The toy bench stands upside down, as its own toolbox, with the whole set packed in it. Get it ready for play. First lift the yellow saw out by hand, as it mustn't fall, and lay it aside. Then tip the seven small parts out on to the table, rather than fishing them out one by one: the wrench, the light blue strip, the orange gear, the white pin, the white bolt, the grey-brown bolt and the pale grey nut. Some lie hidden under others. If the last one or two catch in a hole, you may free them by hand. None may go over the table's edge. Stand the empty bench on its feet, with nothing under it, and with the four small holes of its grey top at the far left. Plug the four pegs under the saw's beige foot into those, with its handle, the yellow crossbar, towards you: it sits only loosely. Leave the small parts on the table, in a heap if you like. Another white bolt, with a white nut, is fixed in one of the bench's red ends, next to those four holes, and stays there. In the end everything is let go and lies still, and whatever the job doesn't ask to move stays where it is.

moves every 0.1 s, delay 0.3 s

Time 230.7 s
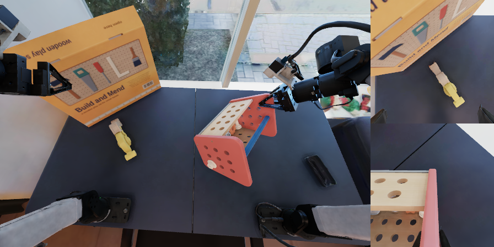C564 R565600316439576523558523578014 L421561304503587548600500494092

R480483502515477524490
R481486502514478524490
R483489503513479525490
R484491503513480525490
R486494504512483522490
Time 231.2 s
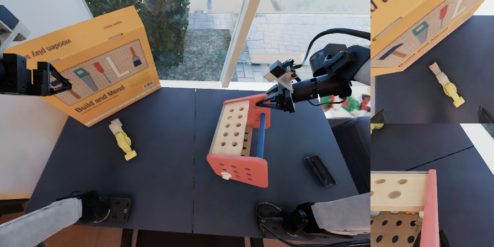C564 R562601317423563513529516595014 L421561304503587548600500494092

R489495505512488519490
R491494505509493514490
R493495504506498510490
R495496503503500508490
R495498502500502507490
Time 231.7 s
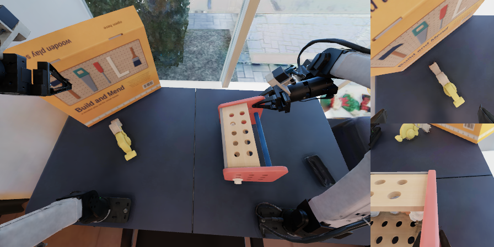C564 R560603318411545499503507600014 L421561304503587548600500494092

R496500502498502507490
R496502501497503506490
R496504500497503505490
R497503499496502504490
R497502497495502504490
